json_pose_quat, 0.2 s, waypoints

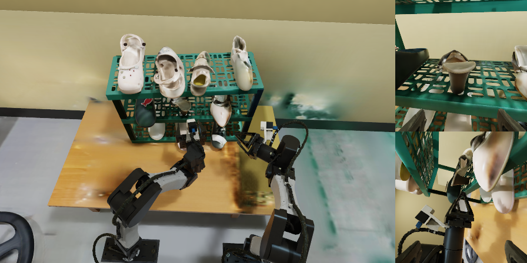R 371 -166 264, 56 82 -10, 22 -26 -94, 93. L 444 32 240, 97 23 4, 23 -97 -1, 81. Camera -89 -14 998, 55 1 -83, 4 -100 2
{"right": {"position": [0.371, -0.166, 0.264], "rotation": [0.601, -0.734, 0.095, -0.302], "gripper": 0.093}, "left": {"position": [0.444, 0.032, 0.240], "rotation": [0.089, -0.688, -0.077, -0.716], "gripper": 0.081}}

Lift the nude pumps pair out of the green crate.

{"right": {"position": [0.372, -0.167, 0.265], "rotation": [0.600, -0.734, 0.093, -0.304]}, "left": {"position": [0.460, 0.033, 0.236], "rotation": [0.085, -0.697, -0.059, -0.709], "gripper": 0.080}}
